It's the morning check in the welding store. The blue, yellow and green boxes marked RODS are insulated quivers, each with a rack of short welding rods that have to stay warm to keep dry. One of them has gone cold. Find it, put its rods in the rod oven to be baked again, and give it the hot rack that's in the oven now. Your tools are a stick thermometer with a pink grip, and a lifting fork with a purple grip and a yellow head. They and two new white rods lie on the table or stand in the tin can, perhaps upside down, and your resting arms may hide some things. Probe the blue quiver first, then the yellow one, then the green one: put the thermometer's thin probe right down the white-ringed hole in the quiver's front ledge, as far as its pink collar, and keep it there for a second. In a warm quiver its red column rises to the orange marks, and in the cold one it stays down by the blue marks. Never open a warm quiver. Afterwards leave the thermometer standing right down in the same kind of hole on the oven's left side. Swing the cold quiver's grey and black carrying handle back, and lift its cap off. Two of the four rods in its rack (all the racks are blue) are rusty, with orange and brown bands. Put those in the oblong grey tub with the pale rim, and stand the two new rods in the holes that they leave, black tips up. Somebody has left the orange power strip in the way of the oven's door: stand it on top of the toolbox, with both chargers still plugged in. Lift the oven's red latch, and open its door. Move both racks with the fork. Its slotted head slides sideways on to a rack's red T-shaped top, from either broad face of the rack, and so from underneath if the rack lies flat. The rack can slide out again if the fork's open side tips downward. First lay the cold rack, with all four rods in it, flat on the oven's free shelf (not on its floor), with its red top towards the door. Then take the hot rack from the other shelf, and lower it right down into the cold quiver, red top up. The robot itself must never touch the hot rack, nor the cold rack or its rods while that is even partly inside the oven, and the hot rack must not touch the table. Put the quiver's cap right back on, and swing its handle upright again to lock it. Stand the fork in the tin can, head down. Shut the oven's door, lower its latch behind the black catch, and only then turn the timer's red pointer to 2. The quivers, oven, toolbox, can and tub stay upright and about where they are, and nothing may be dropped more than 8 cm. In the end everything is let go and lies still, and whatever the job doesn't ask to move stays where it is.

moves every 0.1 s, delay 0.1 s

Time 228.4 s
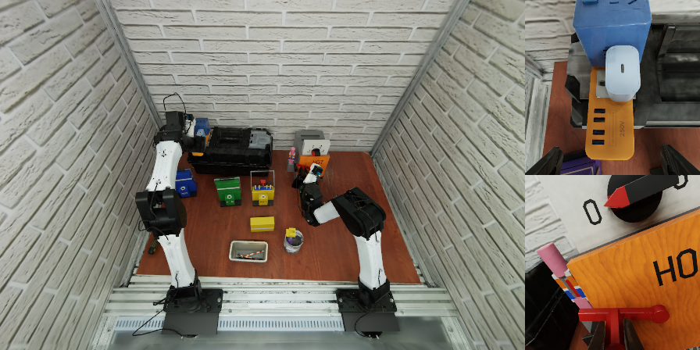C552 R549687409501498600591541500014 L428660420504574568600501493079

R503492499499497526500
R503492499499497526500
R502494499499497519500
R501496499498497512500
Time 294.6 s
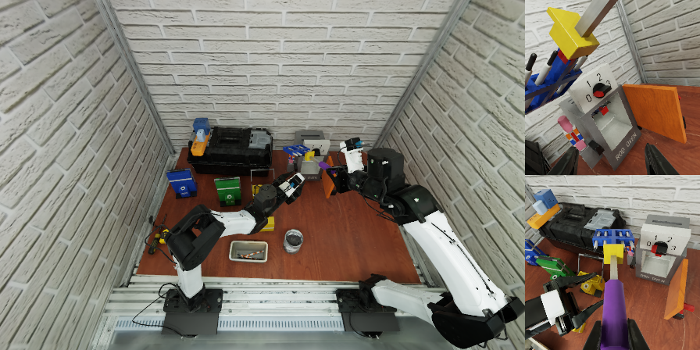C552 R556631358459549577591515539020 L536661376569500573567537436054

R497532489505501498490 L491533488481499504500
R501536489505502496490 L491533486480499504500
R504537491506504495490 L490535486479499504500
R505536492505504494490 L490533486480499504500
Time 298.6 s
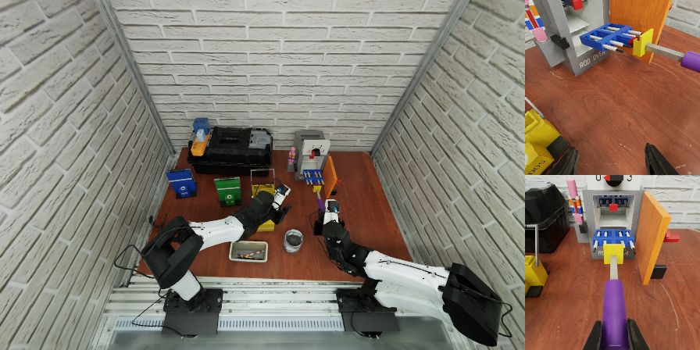C552 R561684352500529596600498501020 L524685362563547561570500428054

hold
hold
hold
hold
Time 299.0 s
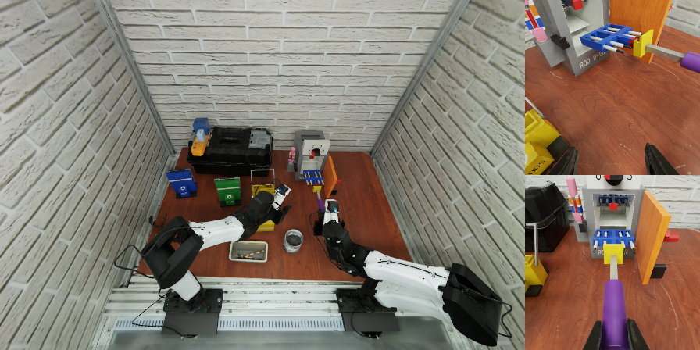C552 R561684352500530595600498501020 L524685362563547561570500428054

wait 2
R500499506
R499499512501500501490
R498498515
R496496515502499502490
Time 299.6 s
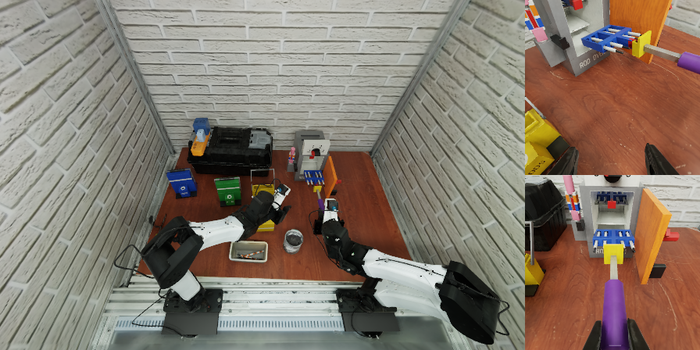C552 R562685354502531595600496500020 L524685362563547561570500428054

R494492514503498503490
R493491510504498504490
R494492510503498503490
R495493509503498503490
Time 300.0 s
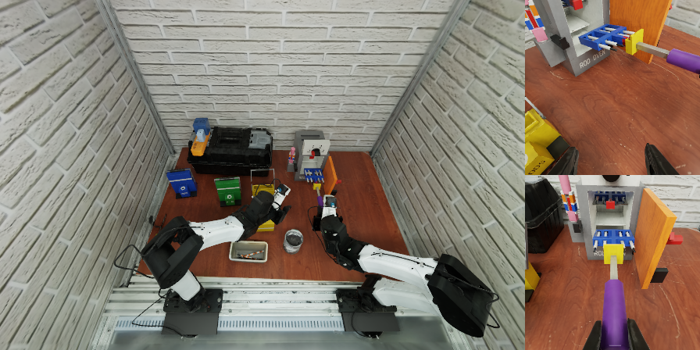C552 R561685357502531595600496499020 L524685362563547561570500428054

R496493511503499503490
R496493511503499503490
R496493509503499503490
R497493506503499503490
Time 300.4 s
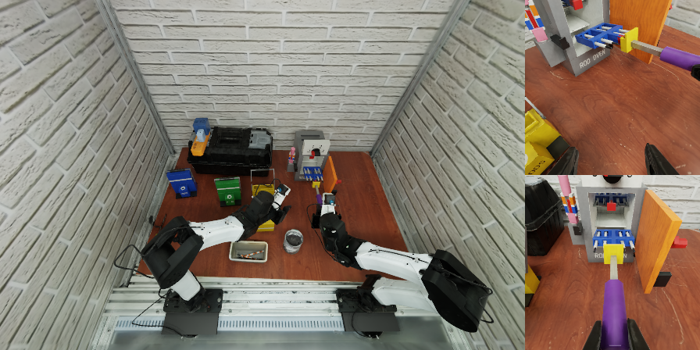C552 R561685360502531595600497499020 L524685362563547561570500428054

R497494504503498502490
R498494503502498502490
R498495502502498502490
R498495502502498502490
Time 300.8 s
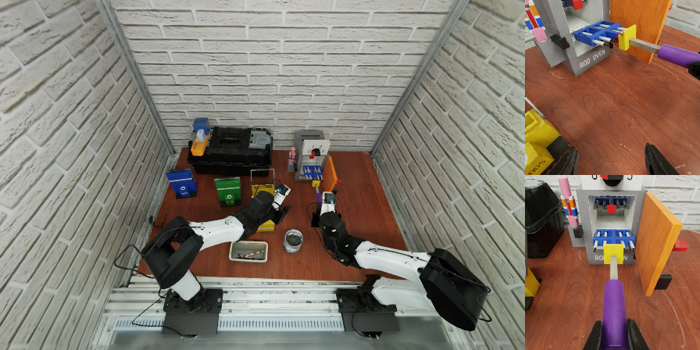C552 R561685361502530595600497499020 L524685362563547561570500428054

R497495501502499502490
R498496501
R499498500
hold
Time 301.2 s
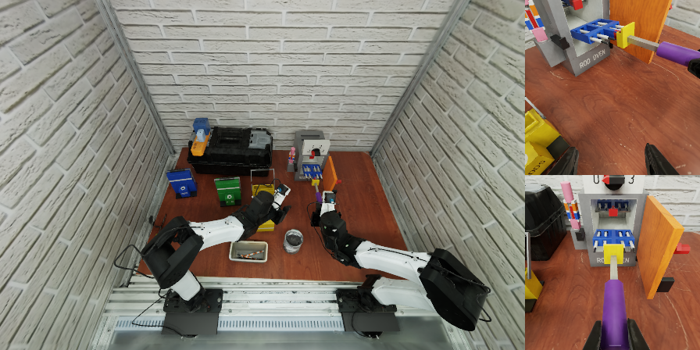C552 R560684361501529596600499500020 L524685362563547561570500428054

hold
hold
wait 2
R500505502502500500490
R501510504505500499490
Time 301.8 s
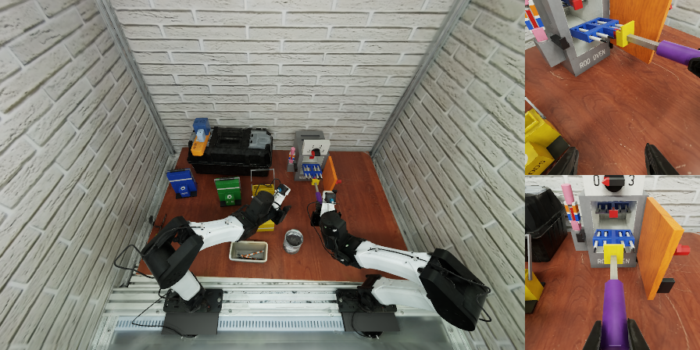C552 R560683361501528596600499500020 L524685362563547561570500428054

R501516506506500499490
R504521505507500498490
R504517505508500499490
R503511506510500500490
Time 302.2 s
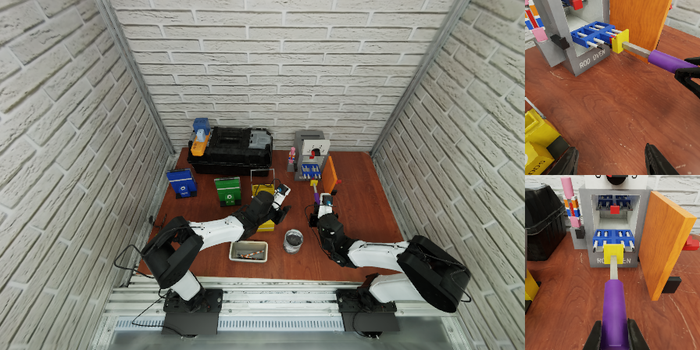C552 R560689363501525597600497500020 L524685362563547561570500428054

R502503510510500502490
R502499514509499502490
R503495510507499502490
R501494505505499502490
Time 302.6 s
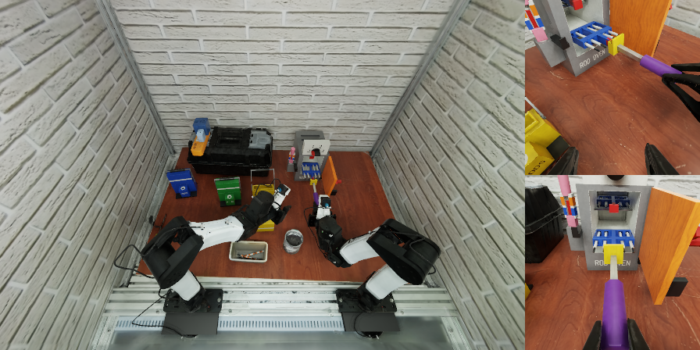C552 R560693367502519598600496499020 L524685362563547561570500428054

R498495501503499501490
R499498500
hold
R500502500
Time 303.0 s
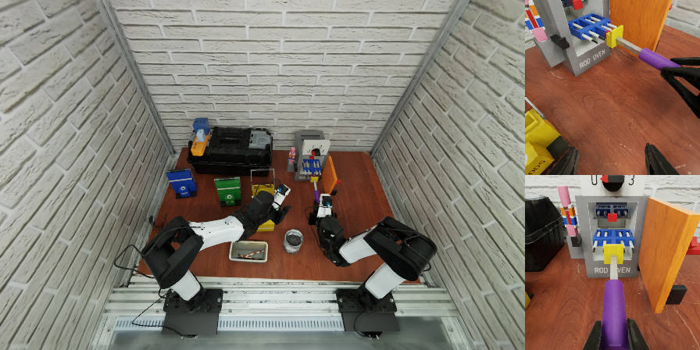C552 R560691368501515599600498499020 L524685362563547561570500428054

R499503500
R499503500
R499504513
R499504527
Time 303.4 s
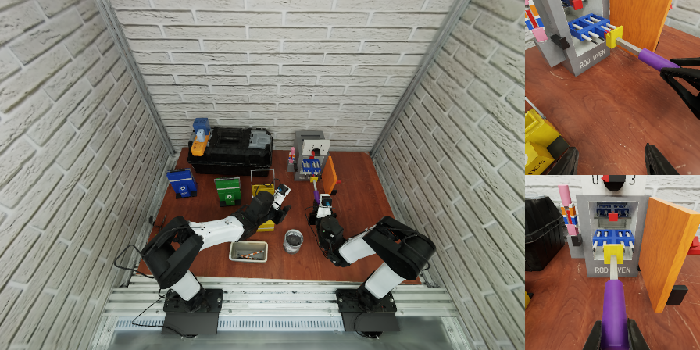C552 R560692368501515599600498499020 L524685362563547561570500428054

R500507538
R499509540
R498510538
R498508536501498500490
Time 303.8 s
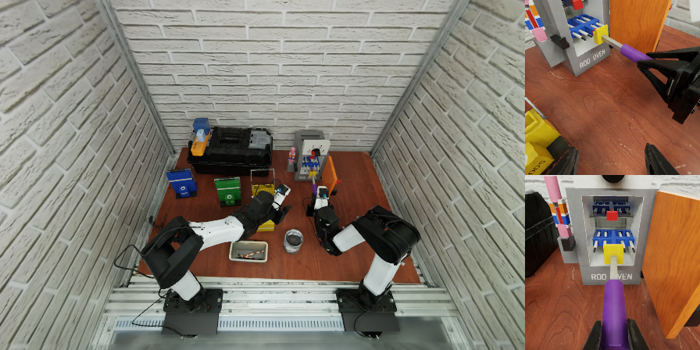C552 R560695381502516599600497498020 L524685362563547561570500428054

R498504523
R498504520
R499503518
R499503518
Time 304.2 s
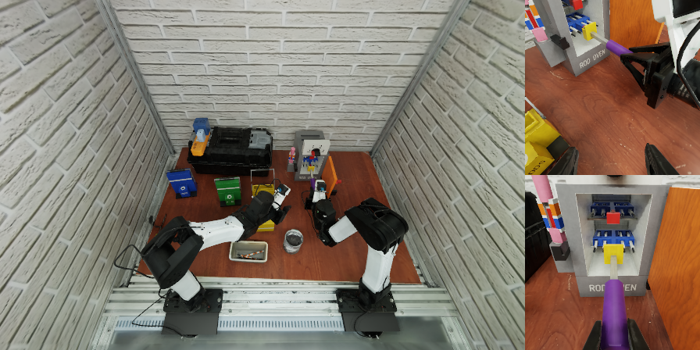C552 R560696388502514599600498498020 L524685362563547561570500428054

R500504511
R500506504
R500507500497499499490
R501507500497499499490
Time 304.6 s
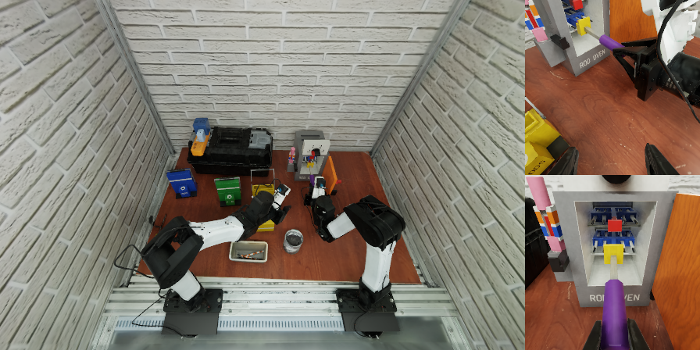C552 R560695392501513599600499499020 L524685362563547561570500428054

R501512500
R502517499
R502519498
R501512498
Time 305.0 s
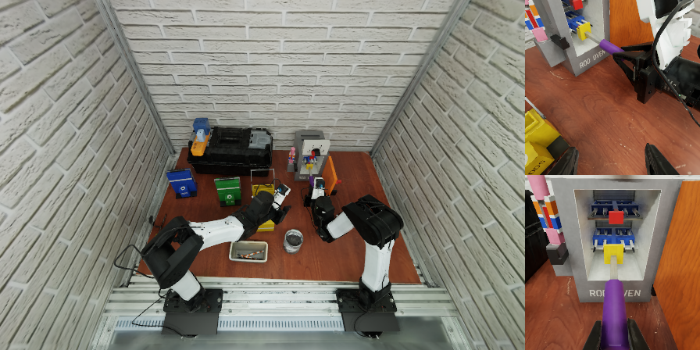C552 R560698392501515599600498500020 L524685362563547561570500428054

R501510498
R501512497
R501516497
R502518496
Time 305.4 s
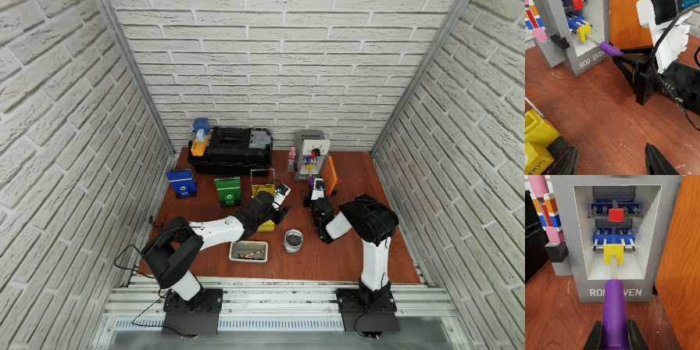C552 R560699392500513599600499500020 L524685362563547561570500428054

R502517496497500499490
R502514496
R502511496
R502510496497500499490
